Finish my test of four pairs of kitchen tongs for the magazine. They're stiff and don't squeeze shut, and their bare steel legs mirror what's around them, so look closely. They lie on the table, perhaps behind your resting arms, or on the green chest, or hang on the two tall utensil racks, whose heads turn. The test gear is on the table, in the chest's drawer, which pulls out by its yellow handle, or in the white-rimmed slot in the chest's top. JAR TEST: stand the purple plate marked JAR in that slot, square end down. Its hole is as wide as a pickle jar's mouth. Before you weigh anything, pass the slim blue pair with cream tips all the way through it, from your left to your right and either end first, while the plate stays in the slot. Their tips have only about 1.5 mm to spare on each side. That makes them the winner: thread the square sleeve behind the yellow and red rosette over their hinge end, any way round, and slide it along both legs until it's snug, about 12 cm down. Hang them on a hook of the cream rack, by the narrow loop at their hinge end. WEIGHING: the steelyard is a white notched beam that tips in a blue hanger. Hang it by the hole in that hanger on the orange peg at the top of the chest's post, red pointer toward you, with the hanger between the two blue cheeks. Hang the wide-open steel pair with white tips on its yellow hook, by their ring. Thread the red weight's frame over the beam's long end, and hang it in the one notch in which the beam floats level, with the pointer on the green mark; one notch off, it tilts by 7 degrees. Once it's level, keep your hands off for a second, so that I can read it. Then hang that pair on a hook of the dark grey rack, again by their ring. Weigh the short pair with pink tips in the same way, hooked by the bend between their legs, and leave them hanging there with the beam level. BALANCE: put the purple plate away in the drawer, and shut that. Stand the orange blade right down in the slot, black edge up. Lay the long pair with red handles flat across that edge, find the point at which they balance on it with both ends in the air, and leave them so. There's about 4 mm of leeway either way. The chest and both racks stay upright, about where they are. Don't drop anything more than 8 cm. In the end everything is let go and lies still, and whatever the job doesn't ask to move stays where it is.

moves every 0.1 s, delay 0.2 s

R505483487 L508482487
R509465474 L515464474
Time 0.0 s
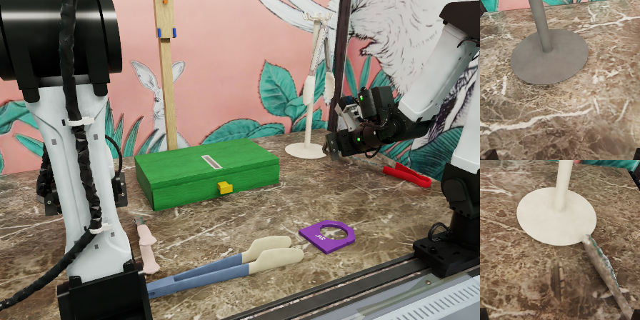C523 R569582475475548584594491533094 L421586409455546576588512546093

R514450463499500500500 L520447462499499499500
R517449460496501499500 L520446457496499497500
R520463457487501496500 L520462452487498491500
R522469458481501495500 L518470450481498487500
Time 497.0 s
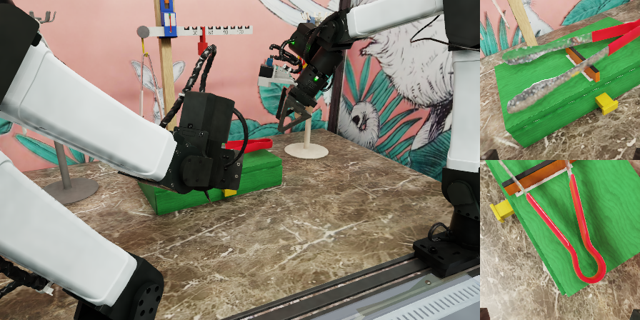C523 R524560453445583504508500600092 L482565403488535593598520506093

R500490503503502502500
R500493503
R500497502
hold
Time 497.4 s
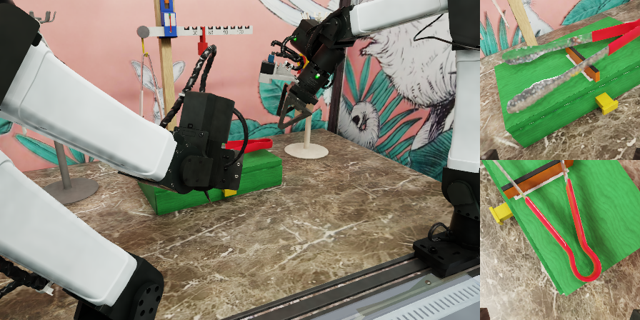C523 R524558453444582507509498600092 L482565403488535593598520506093

hold
hold
hold
hold
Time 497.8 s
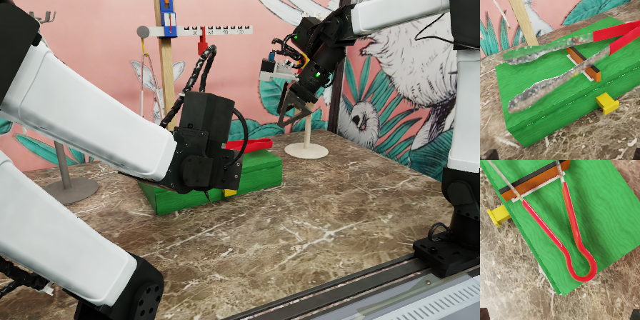C523 R524557454443582508510497599092 L482565403487535593598520506093

hold
hold
hold
hold
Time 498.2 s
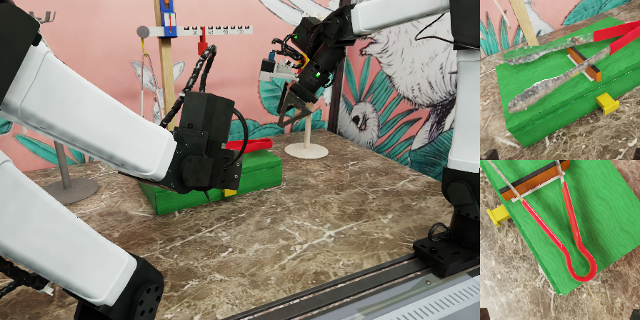C523 R524557454443582508510497599092 L482565403487535593598520506093

hold
hold
hold
hold
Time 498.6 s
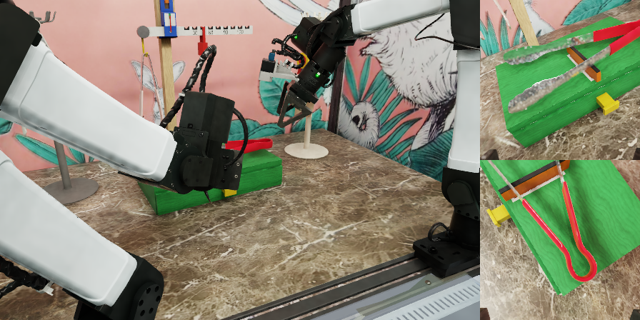C523 R524557454443582508510497599092 L482565403487535593598520506093

hold
hold
hold
hold
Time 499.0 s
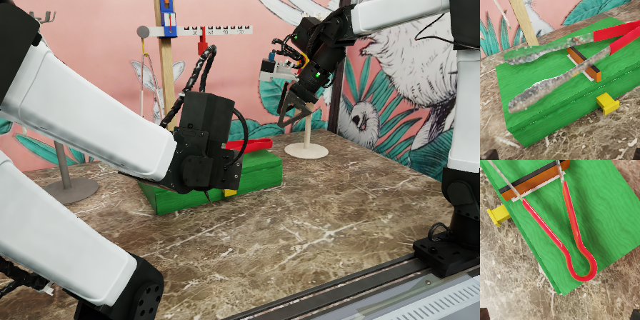C523 R524557454443582508510497599092 L482565403487535593598520506093

done
